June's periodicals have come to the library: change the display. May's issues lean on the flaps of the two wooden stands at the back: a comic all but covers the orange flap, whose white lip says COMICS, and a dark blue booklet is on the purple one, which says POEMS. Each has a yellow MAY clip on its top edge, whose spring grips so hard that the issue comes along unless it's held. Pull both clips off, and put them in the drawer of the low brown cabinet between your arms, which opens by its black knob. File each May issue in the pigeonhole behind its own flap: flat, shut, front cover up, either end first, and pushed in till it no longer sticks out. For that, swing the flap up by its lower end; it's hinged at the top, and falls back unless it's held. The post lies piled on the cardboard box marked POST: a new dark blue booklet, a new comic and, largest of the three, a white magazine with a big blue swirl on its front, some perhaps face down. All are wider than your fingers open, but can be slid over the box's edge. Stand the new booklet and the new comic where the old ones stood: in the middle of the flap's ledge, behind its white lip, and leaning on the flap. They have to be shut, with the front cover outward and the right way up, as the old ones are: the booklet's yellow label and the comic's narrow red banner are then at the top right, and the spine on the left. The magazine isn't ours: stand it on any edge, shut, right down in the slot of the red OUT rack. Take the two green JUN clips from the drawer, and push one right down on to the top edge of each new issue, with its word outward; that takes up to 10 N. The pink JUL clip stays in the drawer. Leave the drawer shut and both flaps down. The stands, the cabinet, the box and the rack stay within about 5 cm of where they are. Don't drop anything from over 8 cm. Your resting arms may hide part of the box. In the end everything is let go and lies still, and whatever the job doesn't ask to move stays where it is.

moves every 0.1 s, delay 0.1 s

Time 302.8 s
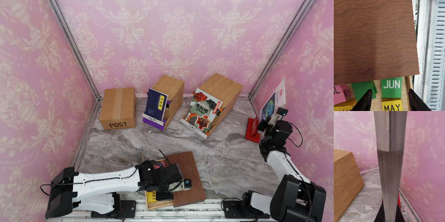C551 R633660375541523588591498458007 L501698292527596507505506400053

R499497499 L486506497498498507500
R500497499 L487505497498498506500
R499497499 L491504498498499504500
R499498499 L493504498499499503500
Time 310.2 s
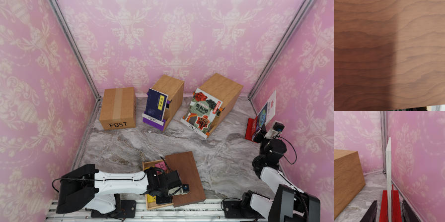C551 R628666363542508590591498458032 L499715292521598506506505400046

R498541497485501506500 L502501500499501499460
R498537497486500506500 L502501500499501499460
R499533497487500505500 L500494500
R499532497488500505500 L498486499
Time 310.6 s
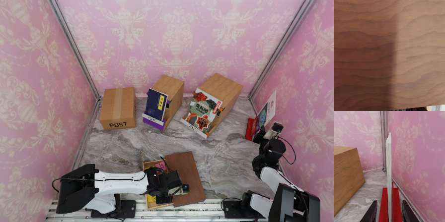C551 R628668363542511590591498458032 L499715292521598506506505400046

R499531497488500505500 L495476499
R498530497489500505500 L495468498
R498530497489500505500 L497470499500501497490
R498530497489500505500 L495475499
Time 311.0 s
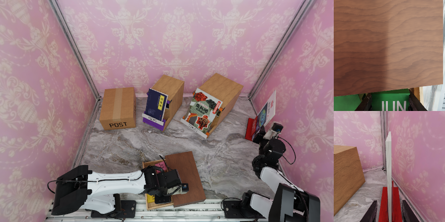C551 R628668363542511590591498458032 L497709291521598506506505400046

R499530497489500505500 L494480499
R499530497489500505500 L496480499
R499528497489500504500 L499480500
R498525498490500504500 L499481500
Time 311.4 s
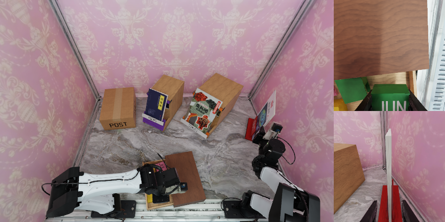C551 R628670363542514590591497458032 L495705291520598506506504400046

R498524498491500504500 L499483500
R499522498491500504500 L500483500
R499522498492500503500 L501483501499501497490
R499522498492500503500 L502484501499501497490
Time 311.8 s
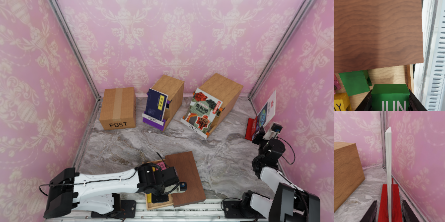C551 R628670363542514590591497458032 L494702290519598505506504400046

R499521498492500503500 L502487501500501497490
R499520498492500503500 L502489500500502497490
R499519498493500503500 L503491500500501496490
R499519498493500503500 L504491501500501496490
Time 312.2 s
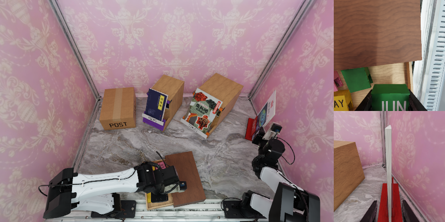C551 R628671363542515590591497458032 L494701291518598505507504400046

R499519498493500503500 L504491501500501496490
R499519498493500503500 L504491501500501496490
R499519498493500503500 L504491501500501496490
R499517498493500503500 L504491501500501496490
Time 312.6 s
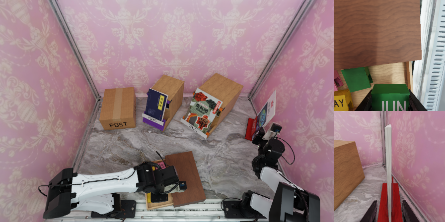C551 R628672363542517589591497458032 L494701291518598505507504400046

R499513498494500502500 L505491501500501496490
R499508499496500501500 L504491501500501496490
R499504499 L504492501500501496490
R500502500 L504493501499501497490
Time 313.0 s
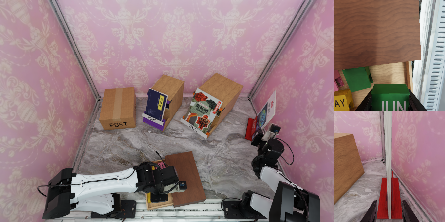C551 R628676362541521588591497458032 L494700291519598505506504400046

L504494500499501497490
L504494500
L504494500
L504494500
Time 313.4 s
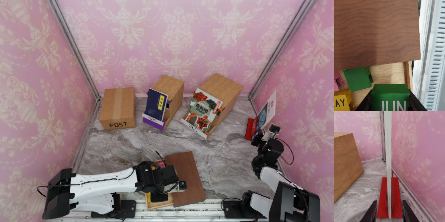C551 R628676362541522588591497458032 L494700291520598505506504400046

L504494500
L504495501
L504494501
L503495501
L503496500
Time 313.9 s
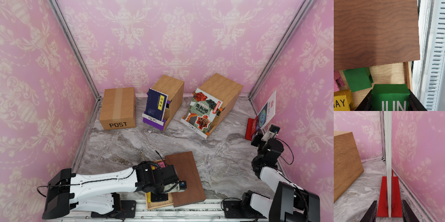C551 R628676362541523588591497458032 L494700291520598505506504400046

L503496500
L502496500
L502496500
L503496500
R486493503502495499500 L504489513503498495490
R472488506502491497500 L505481527505495491490
R460483508503486496500 L507474538508493487490
R472486505503490497500 L507479528507496489490
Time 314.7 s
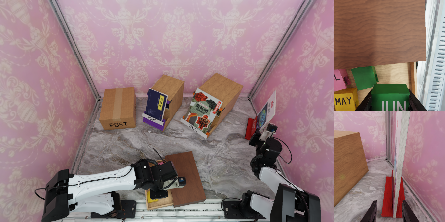C551 R620674364534520592594495466032 L494697297525597509513506401046

R474487506502491497492 L509479528508497489490
R471487509501489496492 L509478532508496489490
R462481513502485495495 L510473541510493486490
R474481510503489496500 L511476531509496488490
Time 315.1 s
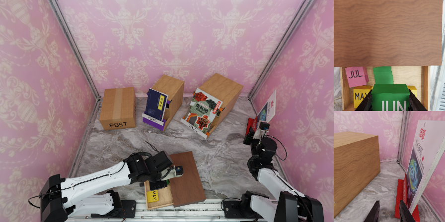C551 R611671367524519595597492477025 L494692306531594517521511403046

R473480511504489496495 L512475530509497487490
R469480513503488496495 L511474533509496487490
R461477516504485496500 L510469542511494485490
R472481513503488497500 L511473532509496487490
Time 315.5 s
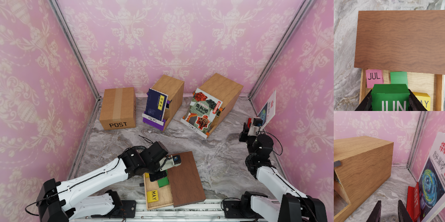C551 R601666371513515598599489489021 L494687316537589525529515405046

R473485512502488496500 L512471531510497486490
R469485514502487496500 L512469534510496485490
R460482517502484495500 L510465542512494483490
R470484513502488497500 L511469533511496486490
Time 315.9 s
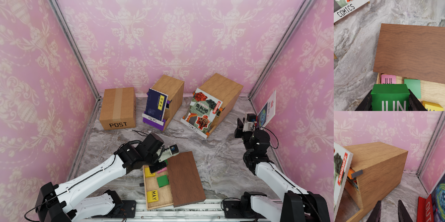C551 R592662375501513599599485501021 L494682325543584534537518409046

R471485513503488497492 L512468533511497486490
R468485514502487496492 L511466536511497485490
R461483517503485495495 L509463544512495484490
R469483513503488496500 L510469536511496486490
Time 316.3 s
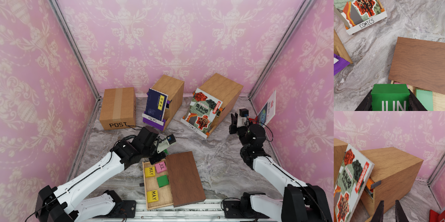C551 R582658380489512599597481513013 L494676335548576543546520413046

R470485512504488497500 L511470535511497487490
R468485514503487496500 L509468537512496486490
R460483517504485496500 L507463545513494484490
R468483513504488497500 L508467537512496486490
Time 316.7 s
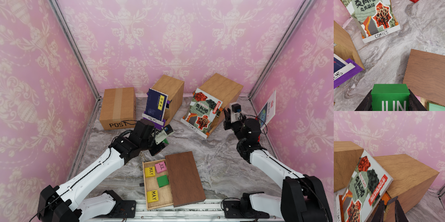C551 R572654385478511597594477524013 L494671344551569551553522418046

R468485512504488497494 L509464537512496486490
R467485513504487497494 L508462539512496485490
R460483517505485496500 L505459546513494483490
R468486512504488497500 L505464537511495485490
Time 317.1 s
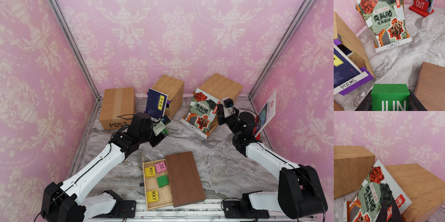C551 R562650390467509594590473534005 L494665355554560559560522423046

R468488512505487497495 L505463536512495485490
R466488513505487497495 L505460538513495484490
R459486517506485496500 L503456545514494483490
R467486511505488497500 L503462537512495485490
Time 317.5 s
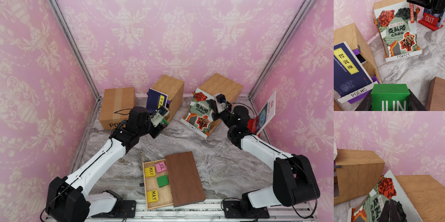C551 R552648395456508590584469544000 L494659365555550567567521429046

R467485511506487497500 L503460536513496485490
R466487512506487497500 L502458538514495484490
R459488516505485497500 L499455544515494483490
R467493510504488497500 L500460536513495486490
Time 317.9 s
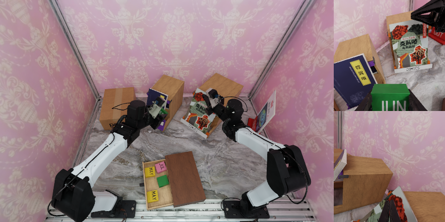C551 R542644399446504584578463551000 L493653376555540573573518435046

R467492510504487497500 L499459535514495485490
R465492511504487497500 L498456537514495484490
R458492516505485497500 L496454543515494483490
R467497509503488497500 L497461534513495486490
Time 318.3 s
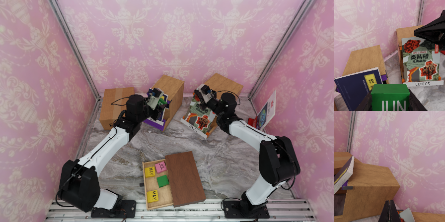C551 R531640404437501578570458558000 L492647386554529579579515441046

R467499509503487497500 L496461532514495485490
R465498510504486497500 L495460534515495485490
R457494515505485496500 L492456542517493483490
R453497513505483496500 L490459544517492482490
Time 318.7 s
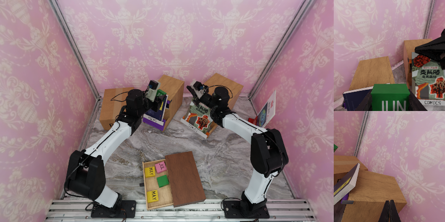C551 R521638409428499569562453563000 L491642397552517584583510446046

R452500512505483496500 L489461541517492482490
R456502511504484496500 L489463537517492483490
R468505507502488496500 L490466527515493486490
R482507501500492497500 L491477520514494488490
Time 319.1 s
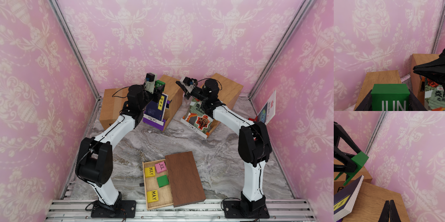C551 R508636414419496558551446568000 L490638409548503588587504452046

R492507498499495498500 L491487515512495490490
R496506498498497499500 L491494514511496491490
R496505499 L492501511509497493490
R497505500 L493503506507497494490
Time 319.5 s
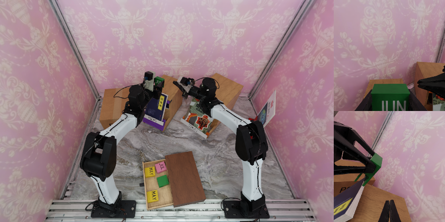C551 R506637413417498556548446569000 L489637413546495589589502454046

R497504500 L494503503506498496490
R497504500 L494503502505498496490
R497504500 L495504502505498497490
R497504500 L495507502504498497490
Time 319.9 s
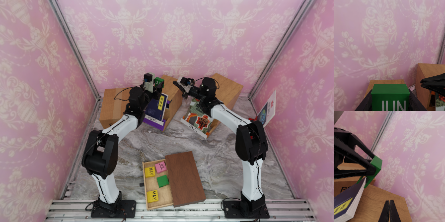C551 R506637413417498556548446569000 L489639413546492589589501454046

R497504500 L495509502504498497490
R497504500 L495506502503498497490
R497504501 L495503502503498497490
R498503501 L495499502504498497490
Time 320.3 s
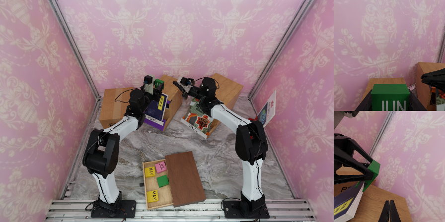C551 R506637413417498555547446570000 L489642413546492589589501454046

R498503500 L495498502504498497490
R499502500 L495500502503498498490
L495501503503498498490
L495501503503498498490
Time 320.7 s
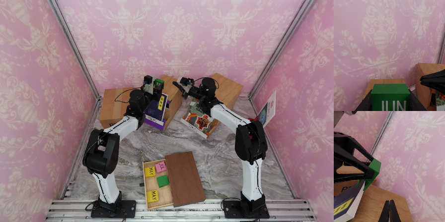C551 R506638413416499555547446570000 L489641413546491589589501454046

L495501503502498498490
L495501503503498498490
L495501502503498498490
L495501502503498498490
L495501502503498498490
L495501502503498498490
L495501503502498498490
L496500502502498498490
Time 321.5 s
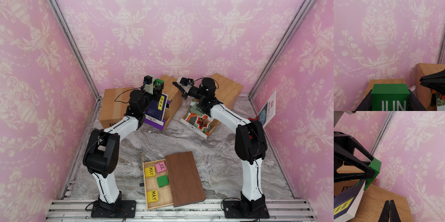C551 R506638413416499555547446570000 L489642413545491589589501455046

L496499502
L497497500
L498498500
L498499500
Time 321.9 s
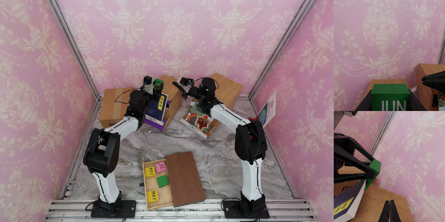C551 R506638413416499555547446570000 L488642413544490589590501455046

L498499501
L498498501
L498499501
L498498501
L498498501
L498498501
L498498500
L498498501
L498499501
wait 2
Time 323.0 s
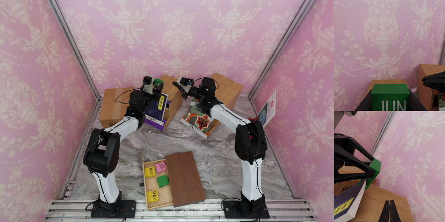C551 R506638413416499555547447570000 L488642413544490589590501456046

L499505501
L498510502
L497515503500499500490
L497517503
L498513501
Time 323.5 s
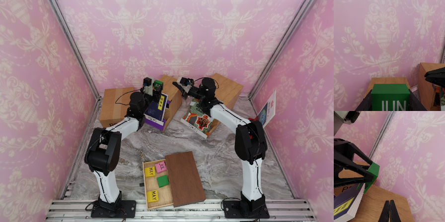C551 R506638413416499555547447570000 L487646414544490589590501456046

L499509500
L499507499
L499507499
L500507501
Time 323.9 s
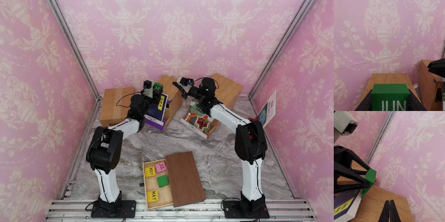C551 R506638413416499555547447570000 L487650414544490589590501456046

L501505503
L502505505
L504505507
L504507507492499503490
